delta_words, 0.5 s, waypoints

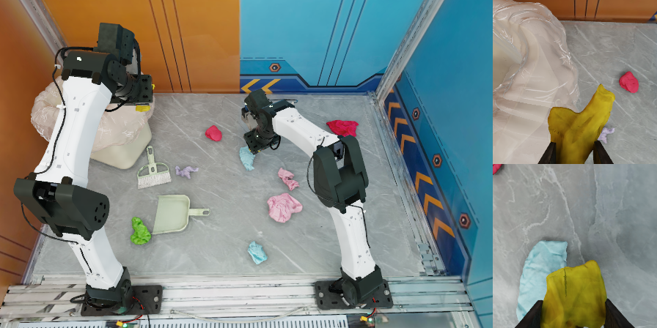R 51 792 571, -14 95 27, 86 -1 51, 48. L -267 554 554, -4 83 56, 100 1 5, 29. Camera 851, 2 85 53, 100 -2 0

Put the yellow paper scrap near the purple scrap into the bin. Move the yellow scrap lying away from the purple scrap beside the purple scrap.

R left 44 up 29 near 17 tipaway 4 cw 10 tipleft 3 close 4 L left 72 up 33 away 22 tipaway 2 cw 1 tipleft 1 close 4
